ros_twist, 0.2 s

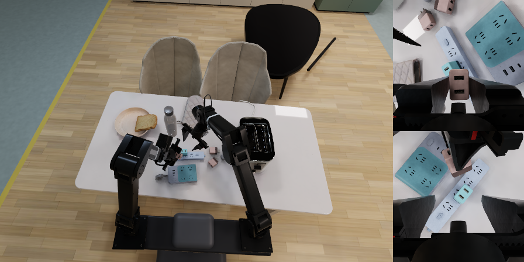R 399 38 164, -24 43 -87, 72 68 13, 67. L 351 90 130, 34 -38 -86, -76 43 -49, 26. Camera -93 8 1131, 51 -1 -86, 2 -100 2

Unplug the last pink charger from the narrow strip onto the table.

right_twist: {linear: {x: -0.022, y: 0.000, z: 0.055}, angular: {x: 0.71, y: 0.16, z: 0.79}}
right_gripper: {position: 0.068}
left_twist: {linear: {x: -0.038, y: -0.043, z: 0.017}, angular: {x: 0.06, y: -0.55, z: -0.46}}
left_gripper: {position: 0.000}
